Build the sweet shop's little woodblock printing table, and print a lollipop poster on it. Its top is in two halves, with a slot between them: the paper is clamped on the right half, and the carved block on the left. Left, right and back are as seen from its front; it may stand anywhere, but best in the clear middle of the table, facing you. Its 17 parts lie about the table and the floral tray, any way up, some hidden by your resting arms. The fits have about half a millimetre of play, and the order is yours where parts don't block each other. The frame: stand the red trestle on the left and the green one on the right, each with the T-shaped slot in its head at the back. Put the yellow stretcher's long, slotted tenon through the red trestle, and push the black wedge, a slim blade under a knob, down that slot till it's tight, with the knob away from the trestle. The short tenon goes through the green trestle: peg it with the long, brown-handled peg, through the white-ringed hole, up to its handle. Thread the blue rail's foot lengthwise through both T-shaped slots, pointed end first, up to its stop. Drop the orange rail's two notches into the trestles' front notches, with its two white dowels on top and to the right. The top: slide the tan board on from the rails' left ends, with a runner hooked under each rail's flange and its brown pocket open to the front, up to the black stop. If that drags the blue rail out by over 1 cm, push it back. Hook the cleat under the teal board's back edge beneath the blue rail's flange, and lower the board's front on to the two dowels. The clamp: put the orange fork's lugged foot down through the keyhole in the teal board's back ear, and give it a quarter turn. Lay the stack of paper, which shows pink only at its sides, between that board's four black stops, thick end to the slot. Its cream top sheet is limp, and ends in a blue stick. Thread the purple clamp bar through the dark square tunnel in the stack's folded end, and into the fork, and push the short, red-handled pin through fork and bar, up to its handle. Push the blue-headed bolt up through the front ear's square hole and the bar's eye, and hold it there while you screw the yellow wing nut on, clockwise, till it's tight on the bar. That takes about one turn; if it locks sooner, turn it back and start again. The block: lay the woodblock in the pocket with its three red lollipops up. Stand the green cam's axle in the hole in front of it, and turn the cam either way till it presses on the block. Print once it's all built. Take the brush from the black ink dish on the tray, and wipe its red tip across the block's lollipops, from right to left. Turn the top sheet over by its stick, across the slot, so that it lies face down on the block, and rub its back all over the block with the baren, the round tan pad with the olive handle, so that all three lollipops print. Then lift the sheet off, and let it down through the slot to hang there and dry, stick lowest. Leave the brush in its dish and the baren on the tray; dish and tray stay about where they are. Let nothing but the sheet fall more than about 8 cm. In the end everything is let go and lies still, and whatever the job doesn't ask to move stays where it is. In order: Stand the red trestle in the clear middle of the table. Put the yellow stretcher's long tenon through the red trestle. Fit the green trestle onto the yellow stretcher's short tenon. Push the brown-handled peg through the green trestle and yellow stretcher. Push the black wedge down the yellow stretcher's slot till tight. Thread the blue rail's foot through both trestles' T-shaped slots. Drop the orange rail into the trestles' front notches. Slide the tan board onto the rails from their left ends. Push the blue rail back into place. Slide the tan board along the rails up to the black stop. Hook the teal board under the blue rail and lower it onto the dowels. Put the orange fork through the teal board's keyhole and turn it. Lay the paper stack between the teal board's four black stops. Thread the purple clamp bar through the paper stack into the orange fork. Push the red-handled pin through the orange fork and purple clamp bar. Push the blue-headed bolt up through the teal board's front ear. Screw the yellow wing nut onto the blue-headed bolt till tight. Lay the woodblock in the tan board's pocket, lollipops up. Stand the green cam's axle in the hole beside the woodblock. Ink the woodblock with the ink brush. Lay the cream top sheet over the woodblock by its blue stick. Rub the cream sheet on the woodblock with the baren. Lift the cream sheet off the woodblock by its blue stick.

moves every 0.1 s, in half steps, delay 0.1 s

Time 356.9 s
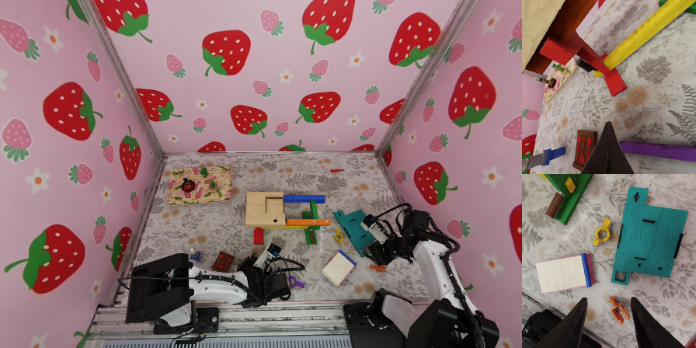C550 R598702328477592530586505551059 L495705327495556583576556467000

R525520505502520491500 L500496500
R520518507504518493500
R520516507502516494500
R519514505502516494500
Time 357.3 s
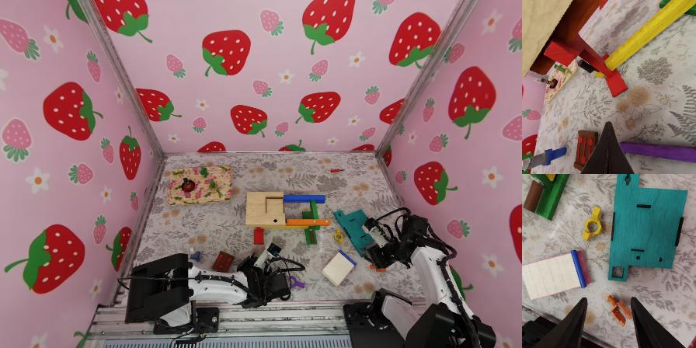C550 R600706327482593532590503544059 L495705327495555583576556467000

R519514505502514494500
R516512506502514494500
R515508507503510497500
R512502510503508497500
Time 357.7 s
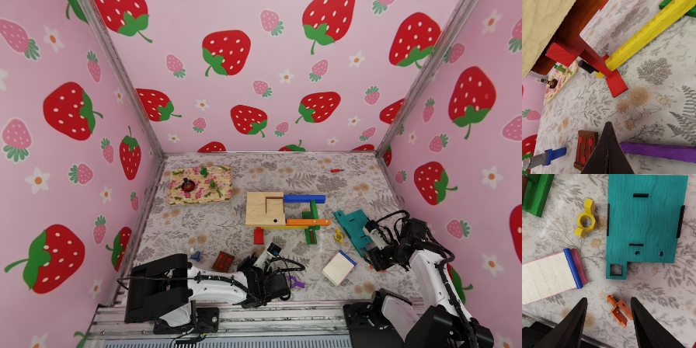C550 R601708326485594532592501540059 L495705327495555583576556467000

R511500512503506497500
R509500511503504497500
R508500509
R506500508
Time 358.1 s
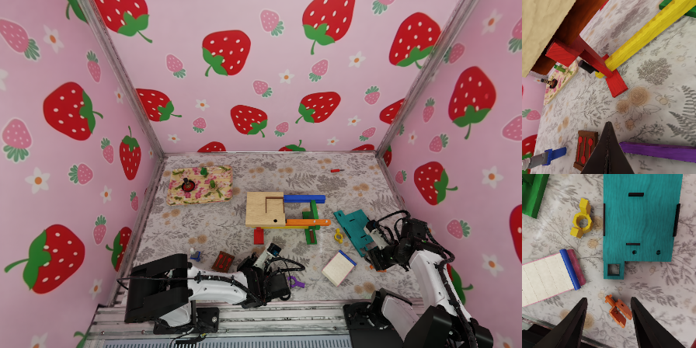C550 R602708327486593533592500539059 L495705327495555583576556467000

R503502505
hold
hold
hold
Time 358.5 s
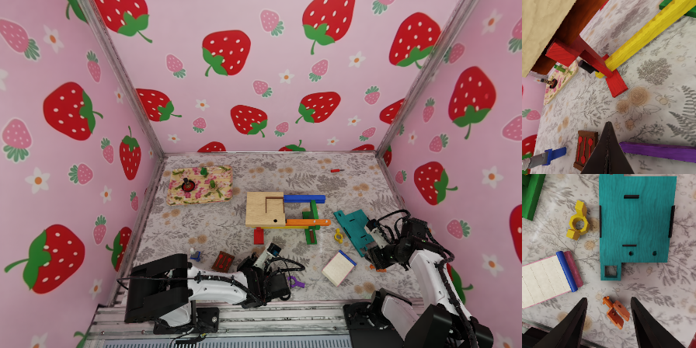C550 R602708328487593534593499538059 L495705327495555583576556467000

hold
hold
R498516509 L527486502500504497500
R495532519502500501500 L553470505501506493500
R491542526 L574460508502510491500
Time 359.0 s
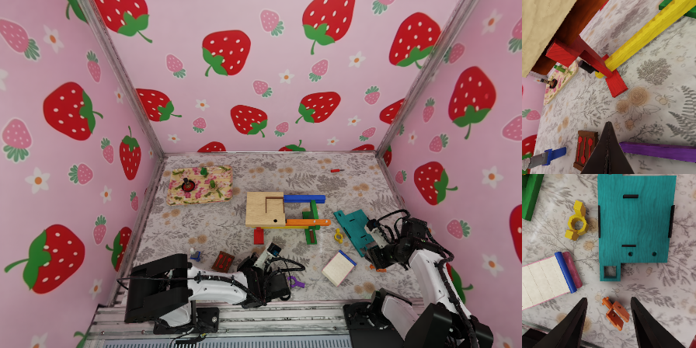C550 R602710328486594533593500537059 L497703327497555584577555467000

R491538532507500501500 L590464505502512491500
R496530539511502499500 L591478501501514496500
R501526540511502499500 L591486498500514497500
R499522536508502499500 L596494497498514496500
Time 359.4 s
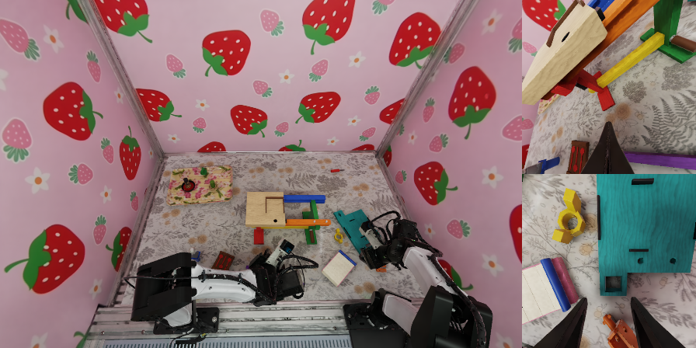C550 R601717331485593532593502537059 L510698328504553585578551464000

R498518530508500499500 L601500498500514494500
R498514524508500499500 L599508497498514493500
R499508517507500498500 L599520497498514493500
R500502513 L602526500496514492500
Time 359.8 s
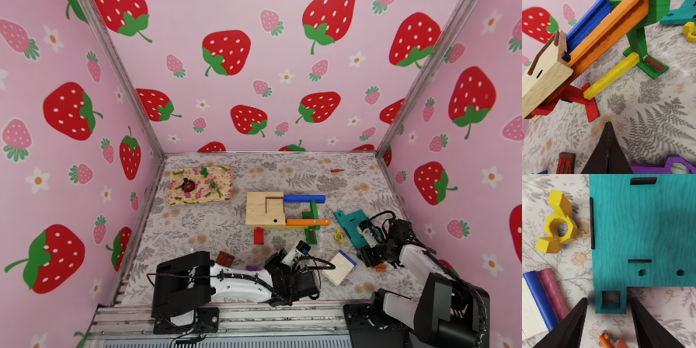C550 R600721333485593534593501536059 L523698328510552585577549460000

R499498510 L602530500496512492500
R499498507 L600538506496512492500
R499500504 L598544511496510492500
R497500503 L592546515496510492500
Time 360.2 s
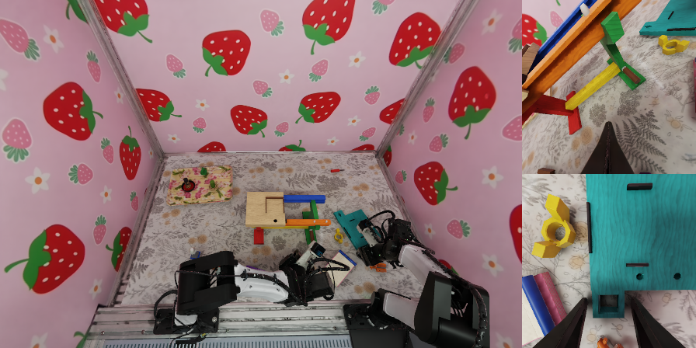C550 R601720335486592536593500536059 L536703328515552584577547457000

L581546521496508492500
L570542522496508492500
L560538525498506493500
L552532525498504493500
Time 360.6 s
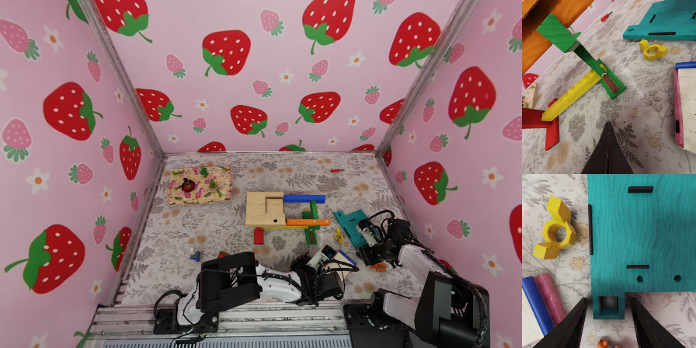C550 R600720335486592536593500537059 L545710330518553583576546454000

L545528525497504495500
L539524522497504495500
L530520517498504496500
L523516519
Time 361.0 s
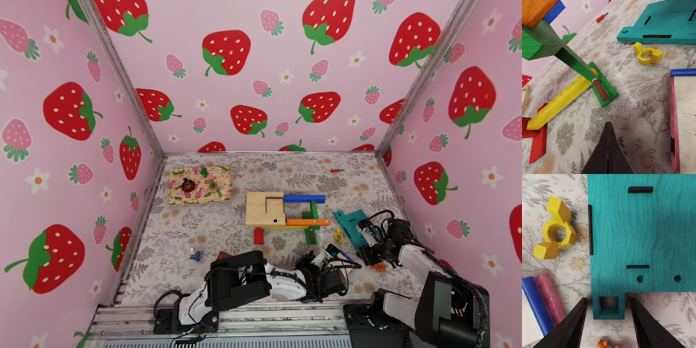C550 R600720335486592536593500537059 L549712332520553583577544454000

L518514523
L517512527
L515514531
L515514528
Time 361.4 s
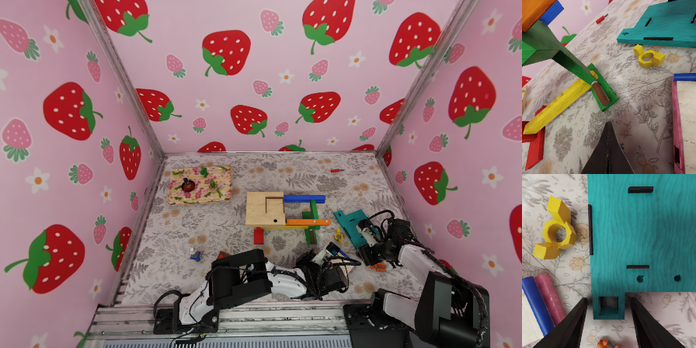C550 R600720335486592536593500537059 L550712334520552583577544454000

L519514521
L518512515
L519512511
L517512511
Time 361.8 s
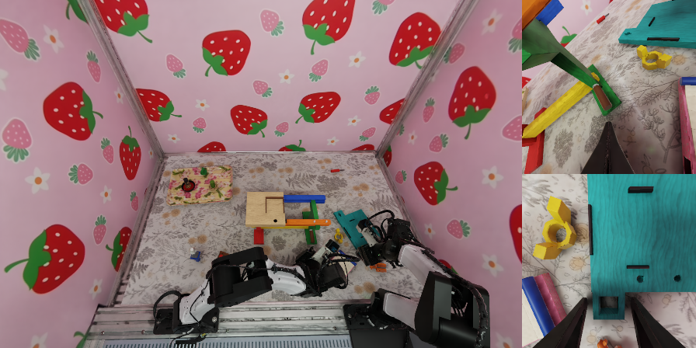C550 R600720335486592536593500537059 L550713335520552583577544453000

L515512510
L515512510
L514512509
L508506506
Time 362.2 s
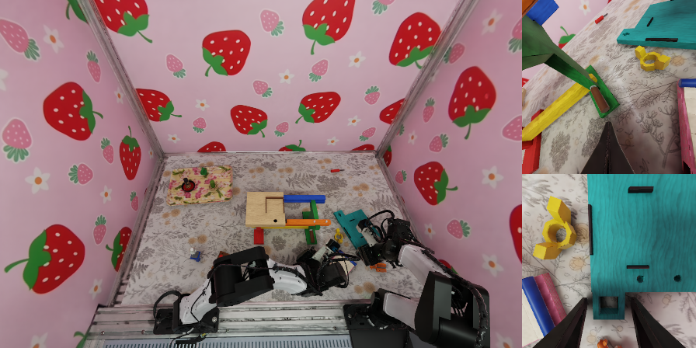C550 R600720335486592536593500537059 L551714336521553582576544453000

L506502502
hold
hold
hold
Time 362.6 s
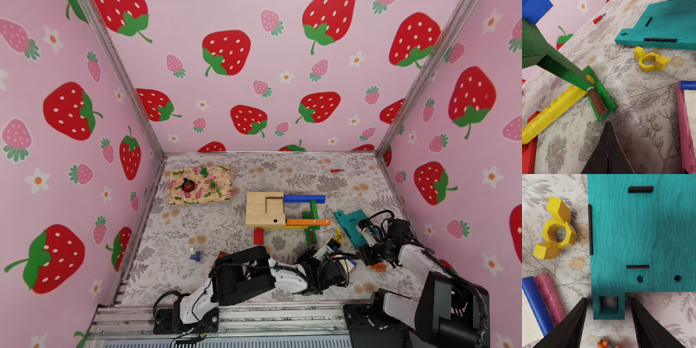C550 R600720335486592536593500537059 L552714337522553582576543452000

hold
hold
R500500500500500500460 L498500509
R500500500500500500460 L497500519
R500488500500500500460 L498500521
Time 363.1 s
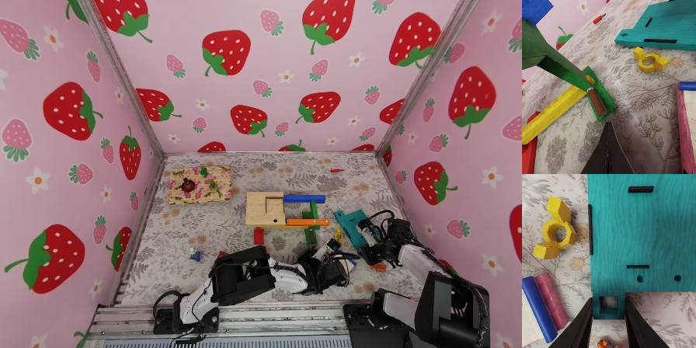C550 R600720335486592536593500537038 L552714337522553582576543452000

R500478500500500500463 L499500520
R500470500500500500463 L500500513
R500470503500500500463 L503500505
R502468507 L502500504
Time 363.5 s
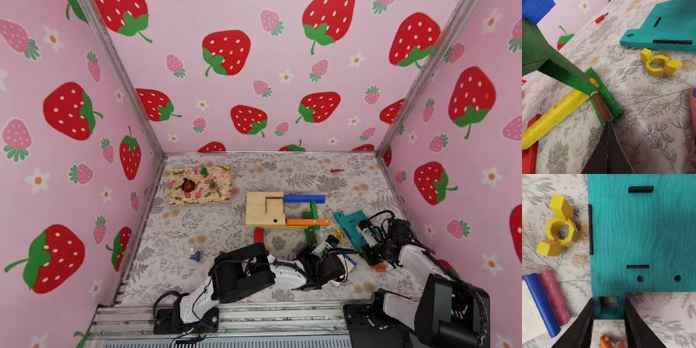C550 R600719333486593534593501536038 L551714340521553582577543452000

R502464513 L500500506500498500500
R504462514506500500490 L499500507
R504458517508500499490 L499500507
R505456519510500498490 L496500507
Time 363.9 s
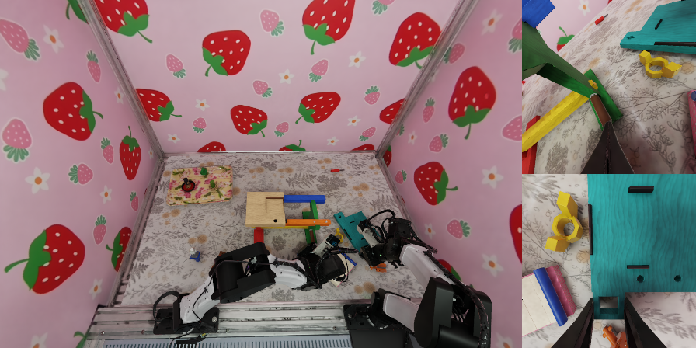C550 R600718332485594532593502536038 L552714341521553582577543452000

R505462522510500498490 L496502507
R505466522510500498490 L495504506
R505472522510498498490 L493504505
R505474522511498499490 L493504505
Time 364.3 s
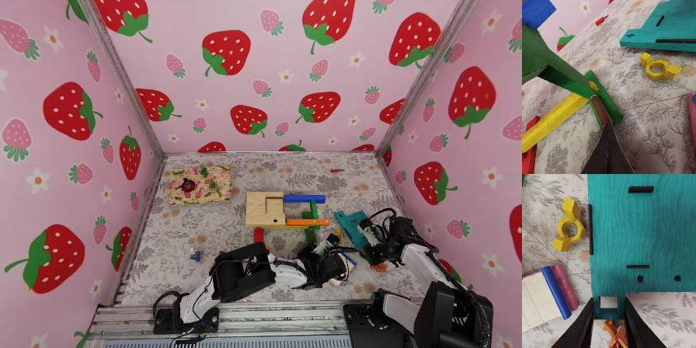C550 R600716332485594531593502536038 L552714341521553582577543453000

R506472524511498499490 L493504505
R507472526513498498490 L495504503
R506476524511500499490 L495504503
R503484515508500499490 L495504503
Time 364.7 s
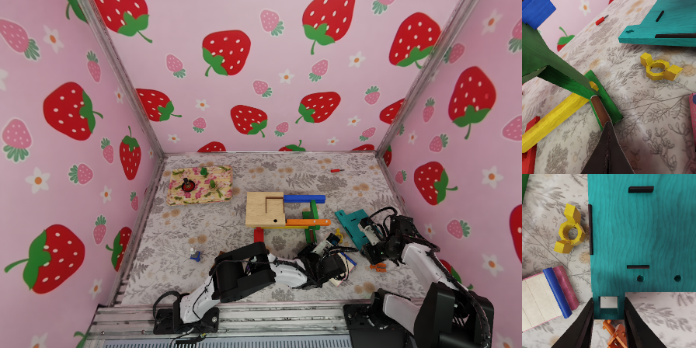C550 R600714334486593534593500536038 L552714341521553582577542453000

R501494508 L496504502
R499496504 L496504502
R499498504 L496502502
R499498504
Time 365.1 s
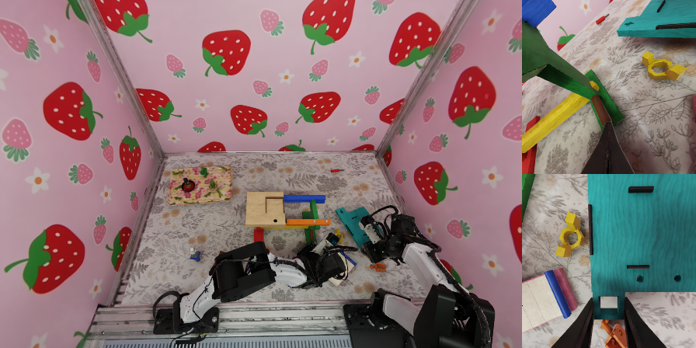C550 R600713334486593535593500536038 L552714342521553582577543453000

R499498504
R499498504
R500498503
hold
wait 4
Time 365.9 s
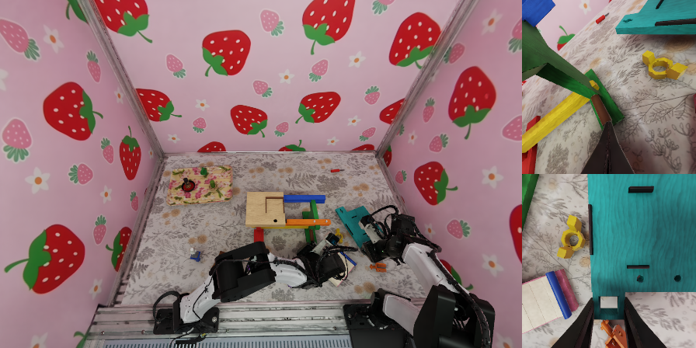C550 R600713335486592536593500536038 L552714342521553582577543453000

L493484474
L491468448
L493466450
L474446447502502494500
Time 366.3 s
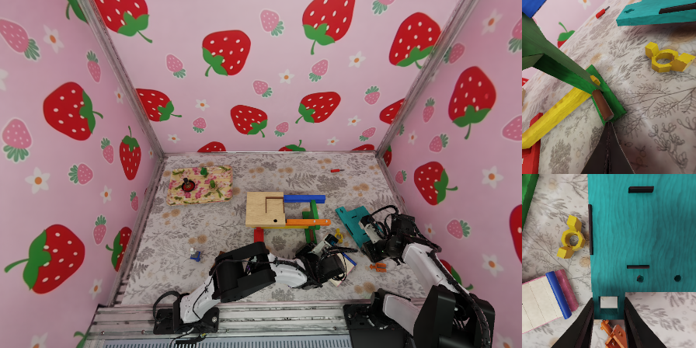C550 R600713335486592536593500536038 L550715339518555582575546453000

L453430453501502493500
L440422460501500493500
L436420467501498493500
L432432469497500495500
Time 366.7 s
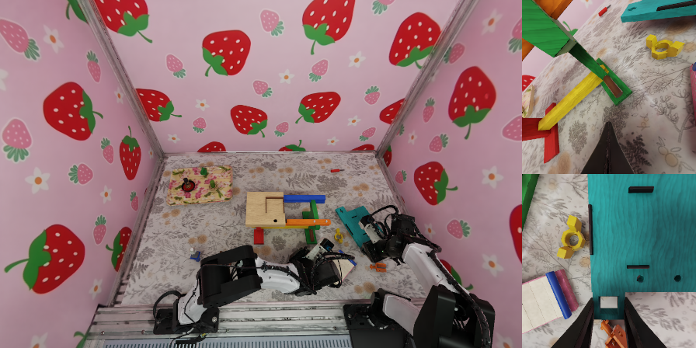C550 R600713335486592536593500536038 L541707334518556581575546452000

L422446471494500500500
L440460475
L440468478490504499500
L433474477486506501500
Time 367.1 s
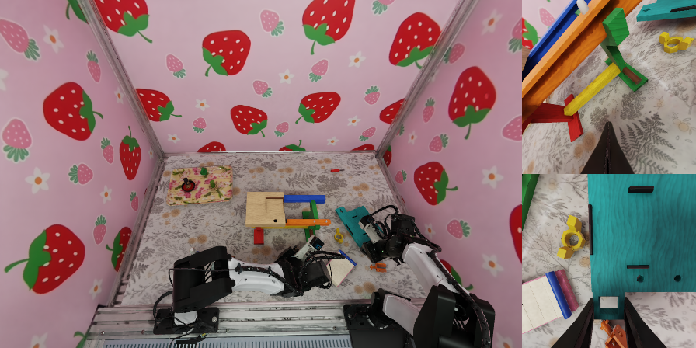C550 R600713335486592536593500536038 L531701331516558580574547451000

L417474477483506504500
L439474483486504501500
L439482483482506503500
L430492480476510506500
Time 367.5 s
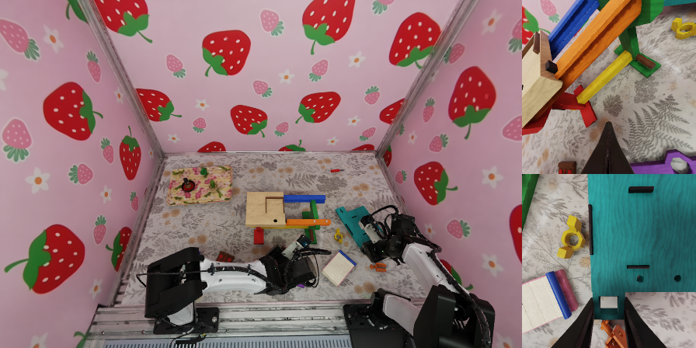C550 R600713335486592536593500536038 L520697330515563576573545448000

L410496479471512510500
L434494479478510505500
R496470502 L447496476475512502500
R492442504502502501490 L448504472469516503500
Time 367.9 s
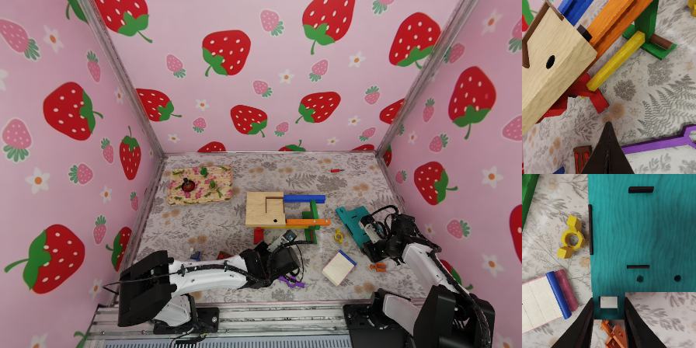C550 R600712335486592536593500536038 L508695330514572568570541442000

R489418501 L437506473465516504500
R481416492497504503490 L442496469464518499500
R472426477489506507490 L456494465463522495500
R469434466484510507490 L461498462463524495500
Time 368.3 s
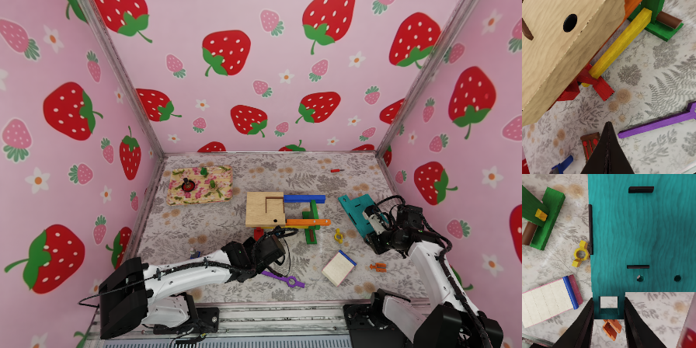C550 R599696339487589543593496537038 L498694329515581556568532435000

R466436463481512507490 L471494463462526492500
R466434466479516506490 L483486462463526488500
R467436467478518505490 L491478464466526482500
R465440473476520503490 L505460470472528474500
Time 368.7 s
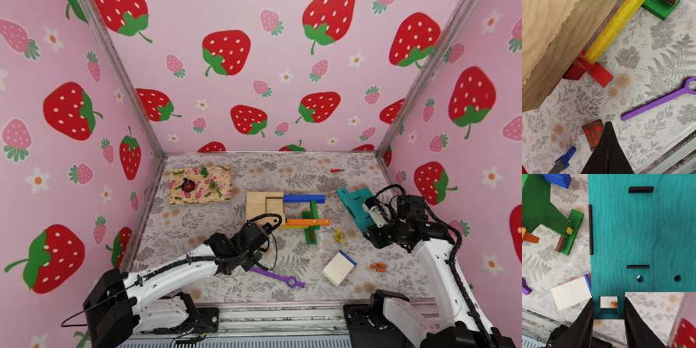C550 R592682338484589542593500536038 L491694327519590539565518426000

R462446476473522504490 L513448475475530468500
R463450479472524502490 L518444479479530466500
R447450489469530500490 L527430486479532459500
R429448500469536497490 L532418493482536453500
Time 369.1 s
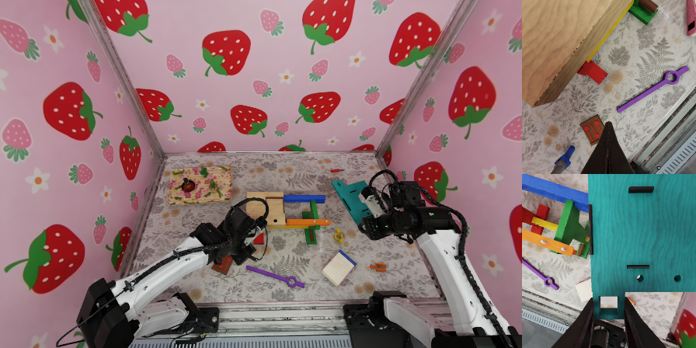C550 R583669337482591537595506532038 L489688328532591526561501421000

R425466508471538494490 L537412502489534451500
R434486510476540491490 L540416505493534452500
R450500507479542488490 L541426504496534455500
R448508509483538486490 L540428515499532455500
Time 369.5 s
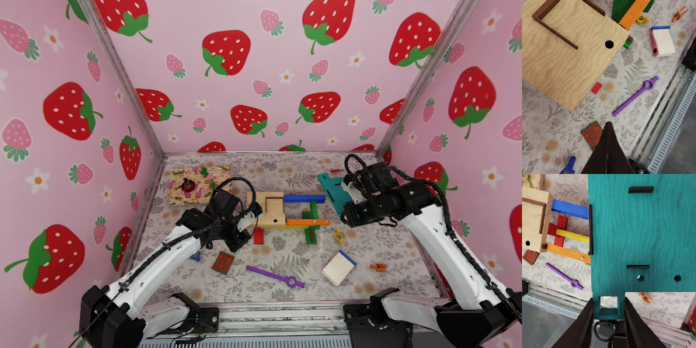C550 R566662340483594528597511523038 L491677332551584519553486416000

R444512513489536485490 L541422526505530454500
R443516515493532484490 L540420533507530454500
R444522510496530483490 L542424543512528455500
R445526509499530483490 L541428550513528456500
